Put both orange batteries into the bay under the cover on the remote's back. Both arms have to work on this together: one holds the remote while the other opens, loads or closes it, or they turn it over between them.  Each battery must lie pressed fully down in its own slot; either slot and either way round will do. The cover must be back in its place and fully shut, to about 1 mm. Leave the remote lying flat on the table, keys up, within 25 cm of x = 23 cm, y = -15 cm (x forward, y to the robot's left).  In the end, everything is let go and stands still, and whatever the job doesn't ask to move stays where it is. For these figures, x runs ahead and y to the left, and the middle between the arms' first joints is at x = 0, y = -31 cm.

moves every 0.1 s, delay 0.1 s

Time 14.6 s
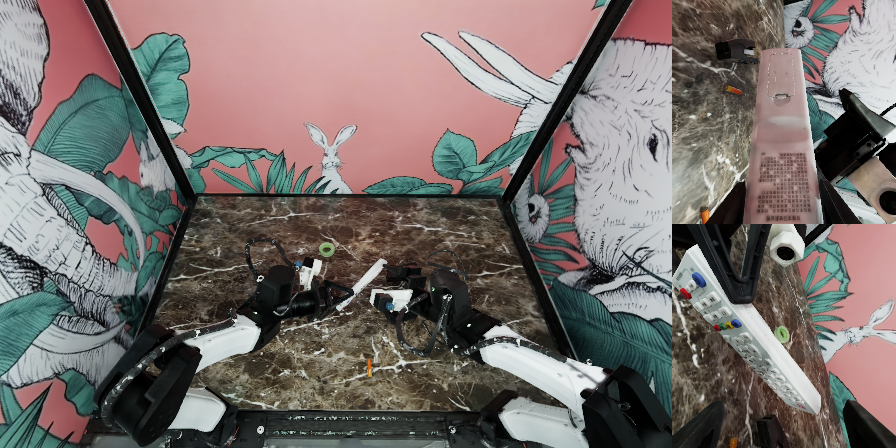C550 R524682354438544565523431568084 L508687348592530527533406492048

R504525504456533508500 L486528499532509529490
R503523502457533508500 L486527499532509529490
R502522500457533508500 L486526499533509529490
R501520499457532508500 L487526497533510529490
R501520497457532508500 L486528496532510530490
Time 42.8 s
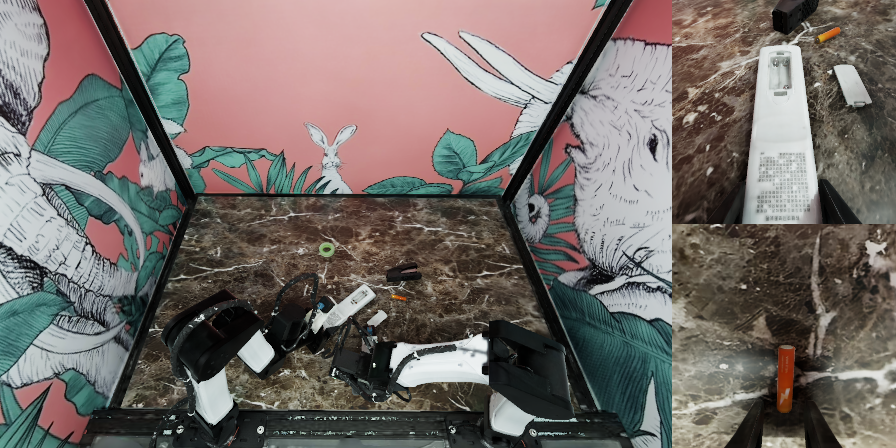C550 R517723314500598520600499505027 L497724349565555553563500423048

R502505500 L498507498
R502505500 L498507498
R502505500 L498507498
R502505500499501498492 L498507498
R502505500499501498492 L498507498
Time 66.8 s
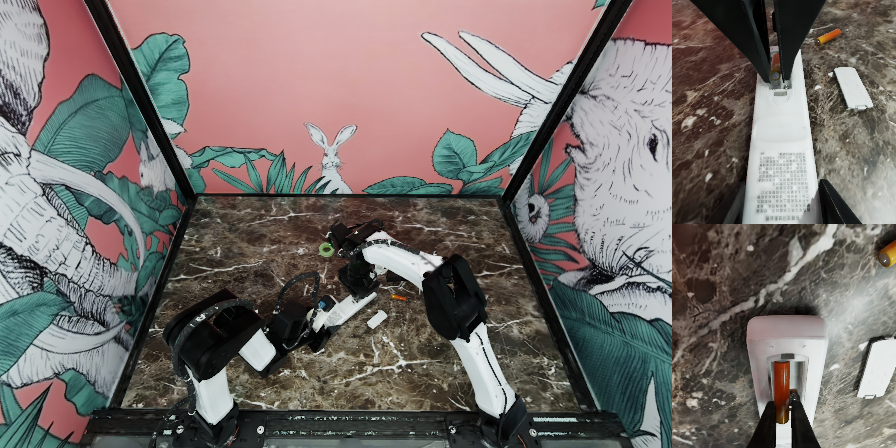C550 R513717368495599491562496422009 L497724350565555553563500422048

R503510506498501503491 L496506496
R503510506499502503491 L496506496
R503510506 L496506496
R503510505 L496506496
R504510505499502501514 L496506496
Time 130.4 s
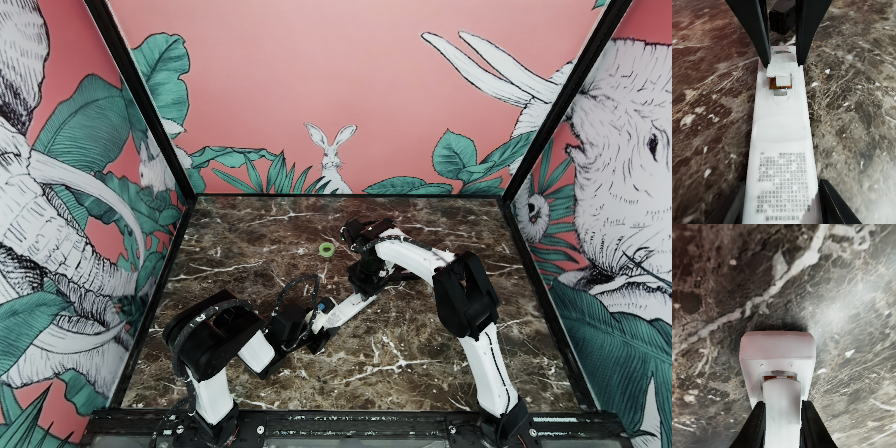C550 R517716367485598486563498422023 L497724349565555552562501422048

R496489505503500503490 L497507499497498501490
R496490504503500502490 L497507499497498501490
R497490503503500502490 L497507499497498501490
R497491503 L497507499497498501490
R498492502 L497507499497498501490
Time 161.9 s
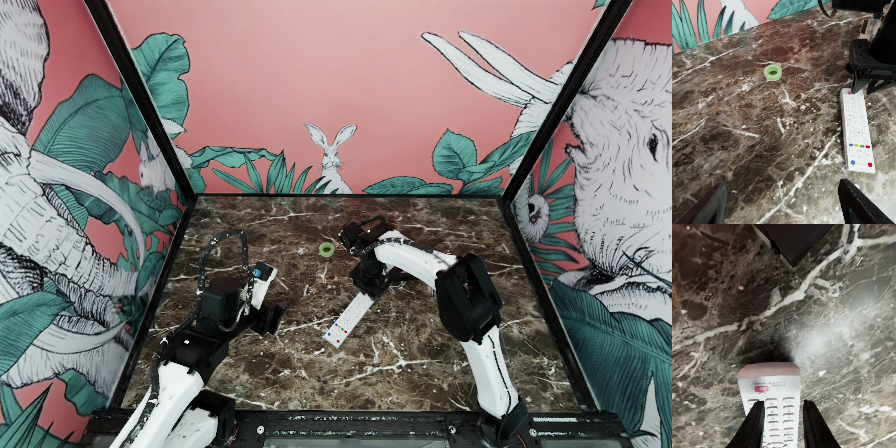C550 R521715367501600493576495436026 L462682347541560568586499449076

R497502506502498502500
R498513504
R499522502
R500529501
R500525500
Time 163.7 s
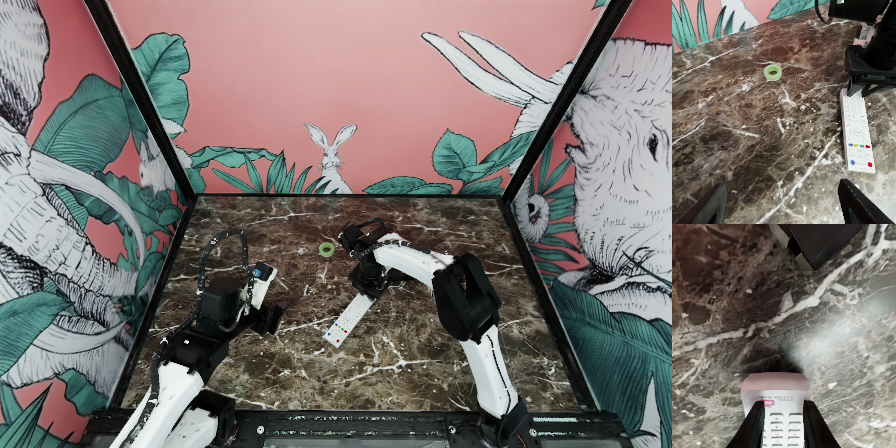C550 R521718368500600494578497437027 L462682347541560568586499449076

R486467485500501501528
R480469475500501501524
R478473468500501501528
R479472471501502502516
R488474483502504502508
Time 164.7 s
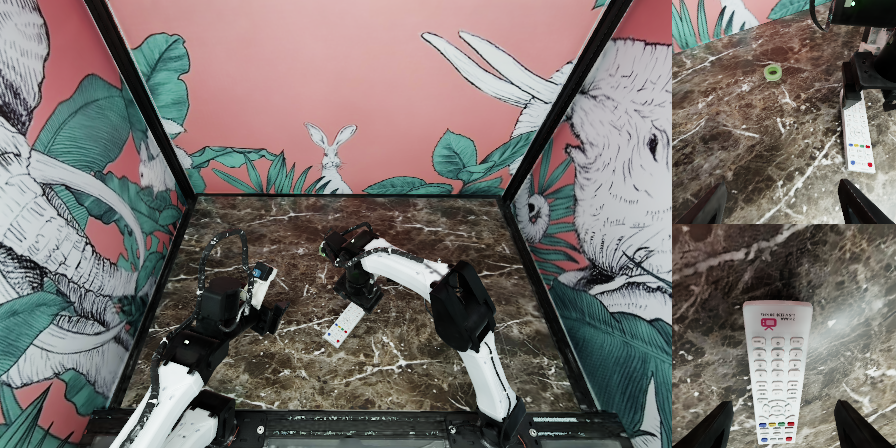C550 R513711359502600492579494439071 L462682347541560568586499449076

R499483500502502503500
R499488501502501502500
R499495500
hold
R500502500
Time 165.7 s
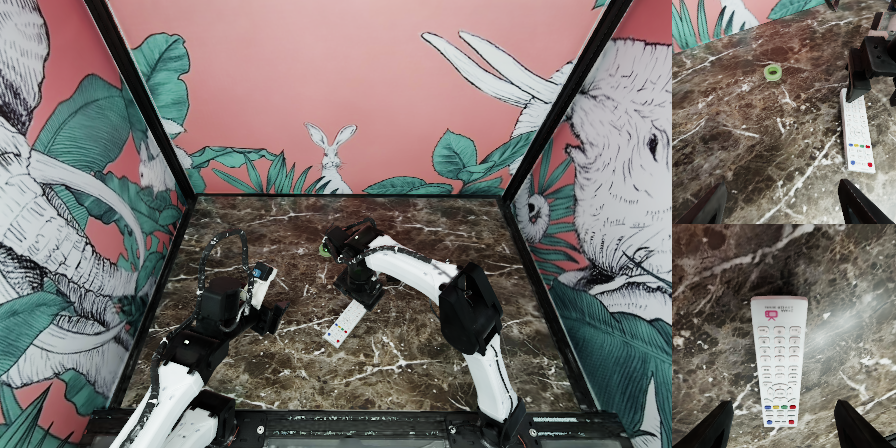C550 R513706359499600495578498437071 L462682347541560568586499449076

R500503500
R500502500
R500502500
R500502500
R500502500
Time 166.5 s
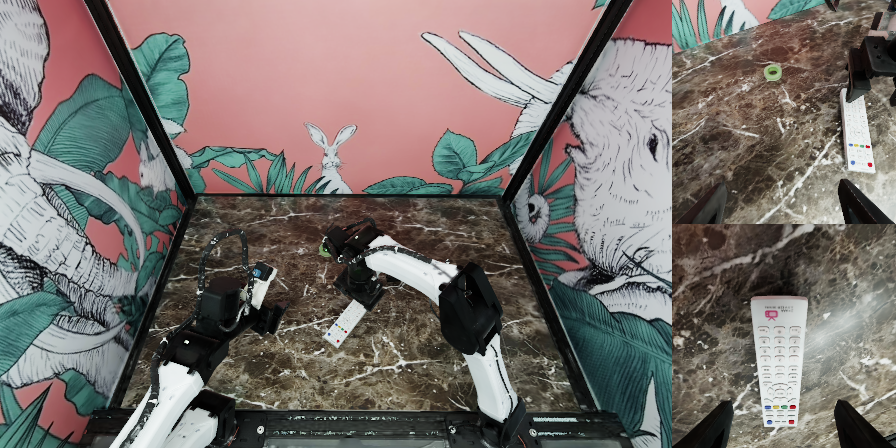C550 R513706359499600495578498437071 L462682347541560568586499449076

R500502500
R500502500
hold
R500502500
R500502500
done
